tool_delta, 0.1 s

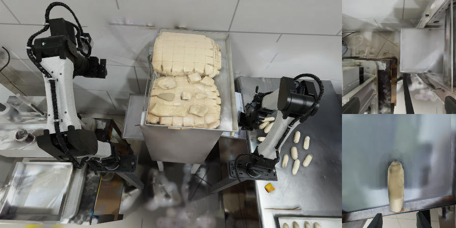R 383 961 420, -25 97 2, 93 24 -29, 37. L -297 560 471, 0 89 45, 100 2 -4, 94. Camera 1047, 0 89 46, 100 0 0

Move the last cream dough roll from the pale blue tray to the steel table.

R500495506502500501501 L500500500
